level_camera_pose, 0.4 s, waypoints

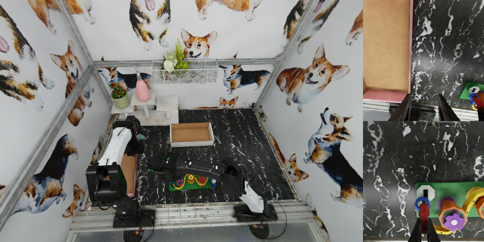R -55 811 295, -1 98 18, 100 0 6, 7. L -240 742 393, 0 100 0, 98 0 21, 33. Camera 895, 0 76 65, 100 0 0
R486703324499598518600500506007 L440686348500600500598500521033

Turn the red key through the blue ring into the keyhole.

R486703326499598520600500507000 L440686348500600499598501521033
